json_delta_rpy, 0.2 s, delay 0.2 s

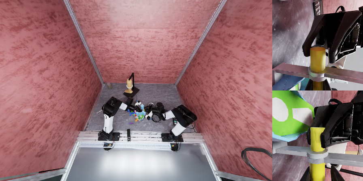R 267 -48 79, 32 89 -32, 14 29 95, 28. L 228 -12 74, -36 -92 -16, -12 -13 98, 14. Camera -130 52 873, 64 0 -77, 1 -100 1

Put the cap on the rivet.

{"right": {"position": {"x": -2.9, "y": -8.2, "z": 1.7}, "rotation": {"roll": -0.1, "pitch": 0.2, "yaw": 0.0}}, "left": {"position": {"x": 0.0, "y": -0.3, "z": -0.3}, "rotation": {"roll": 0.1, "pitch": 0.0, "yaw": -0.3}, "grip": 0.00}}
